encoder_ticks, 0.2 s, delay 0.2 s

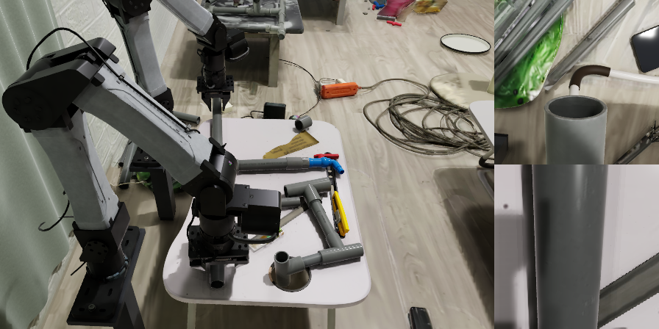R joints -2 85 40 -46 -9 -99, 205 -180 18, -3 17 -99, 99 11 -1, 57. L joints 46 84 38 -39 -7 -50, 146 380 18, -2 16 -99, 100 10 0, 35. Camera 275 -654 653, -3 77 -64, 100 4 0
2021,3017,2498,1520,1940,917,57,2569,3001,2482,1608,1968,1480,35

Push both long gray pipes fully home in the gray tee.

2021,3004,2489,1520,1940,917,0,2569,3001,2482,1608,1968,1480,0
